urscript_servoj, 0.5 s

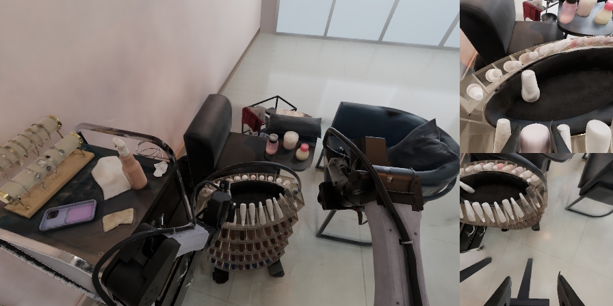R joints -13 77 99 -85 -6 -12, 271 -272 585, 47 0 -88, 2 -100 1, 42. L joints -33 105 51 19 -13 -10, 424 6 350, 80 -23 -55, -27 -96 1, 27. Camera -58 2 1111, 70 -2 -71, -5 -100 -2
servoj([-0.2253, 1.3375, 1.7310, -1.4878, -0.0963, -0.2152]) # right
rq_move(137) # right
servoj([-0.5701, 1.8390, 0.8899, 0.3359, -0.2324, -0.1680]) # left
rq_move(180) # left

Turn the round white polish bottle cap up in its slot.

servoj([-0.1443, 1.4314, 1.7279, -1.4770, -0.1820, -0.2465]) # right
rq_move(138) # right
servoj([-0.7406, 1.3244, 0.8138, 0.0157, -0.1951, 0.4933]) # left
rq_move(214) # left
